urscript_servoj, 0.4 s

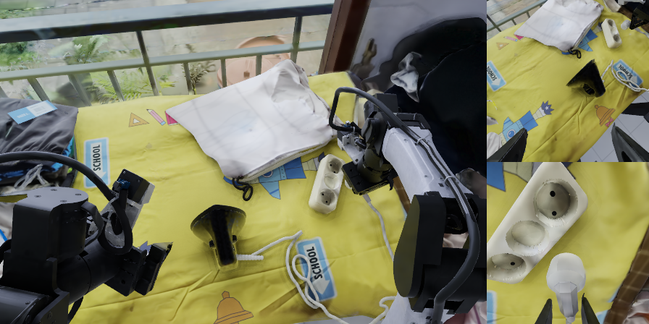R joints -12 108 81 -59 2 -27, 358 -313 74, 8 -5 -100, 25 -96 7, 25. L joints -20 59 77 -68 11 13, 226 116 297, 53 -40 -75, -60 -80 0, 82. Camera 3 -1 854, 50 -7 -86, -15 -99 0
servoj([-0.2147, 1.8820, 1.4157, -1.0211, 0.0397, -0.4702]) # right
rq_move(185) # right
servoj([-0.3481, 1.0323, 1.3442, -1.1879, 0.1971, 0.2256]) # left
rq_move(26) # left

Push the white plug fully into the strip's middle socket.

servoj([-0.2615, 2.0082, 1.5929, -1.1692, -0.2346, -0.6168]) # right
rq_move(255) # right
rq_move(24) # left
